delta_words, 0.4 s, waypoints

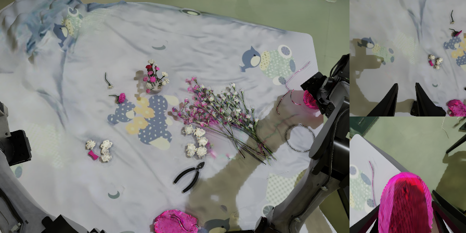R 466 852 477, 23 88 42, 59 21 -78, 91. L -371 684 238, -11 94 34, 95 0 32, 36. Camera 886, 0 90 43, 100 0 0

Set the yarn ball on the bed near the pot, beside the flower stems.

R right 4 up 2 away 9 tipaway 2 ccw 1 tipright 2 close 8 L tipaway 0 open 1
